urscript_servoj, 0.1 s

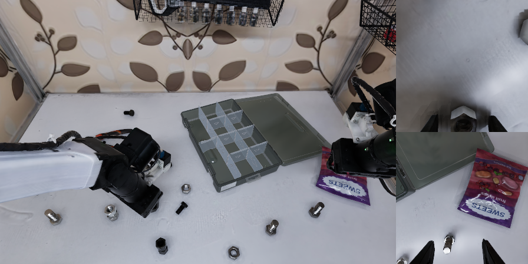R joints -8 74 58 -50 1 0, 296 -345 142, 40 -6 -91, -14 -99 0, 50. L joints -35 102 58 -34 0 1, 286 107 16, 17 -14 -98, -58 -81 1, 50. Camera 10 -13 571, 68 -2 -74, -3 -100 0
servoj([-0.1311, 1.2993, 1.0197, -0.8733, 0.0125, 0.0061]) # right
rq_move(120) # right
servoj([-0.6136, 1.7759, 1.0110, -0.5918, 0.0022, 0.0148]) # left
rq_move(119) # left

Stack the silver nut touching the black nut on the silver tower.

rq_move(121) # right
servoj([-0.6181, 1.7764, 1.0090, -0.5871, -0.0060, 0.0036]) # left
rq_move(128) # left
